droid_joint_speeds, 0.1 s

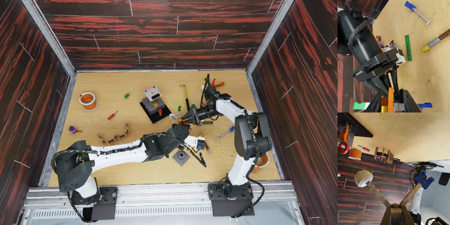R joints 11 106 70 -49 -66 82, 305 -94 138, -13 90 -42, -95 -23 -21, 14. L joints -68 96 65 -2 -22 57, 241 -114 181, 63 -57 -53, -59 9 -80, 31. Camera -108 -8 936, 50 -3 -86, -3 -100 1

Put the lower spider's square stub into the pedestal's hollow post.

[0.00, 0.00, 0.00, 0.00, 0.00, 0.00, 1.00, -0.01, -0.01, 0.00, -0.03, -0.01, 0.00, 1.00]
